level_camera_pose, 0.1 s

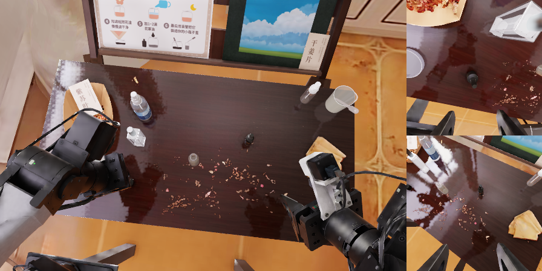R 170 553 37, -35 76 55, 89 9 44, 59. L -185 656 72, 13 99 7, 94 -15 30, 50. Camera 760, 0 97 25, 100 0 0
R542638259465576555589509544059 L454664268513599507594485530050

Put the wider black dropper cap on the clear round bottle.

R542637262463571560585500552060 L451670265497600502587502550051
